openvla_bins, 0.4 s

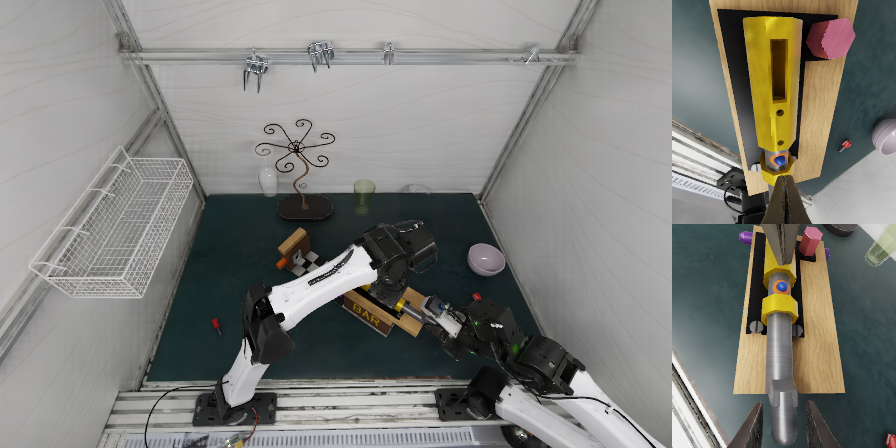R 239 241 731, -47 2 88, 59 -74 33, 30. L 141 169 744, 20 48 85, 58 -76 29, 0. Camera 887, 1 -65 -76

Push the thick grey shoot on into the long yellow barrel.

128 128 128 129 127 128 64 128 128 128 128 128 128 0
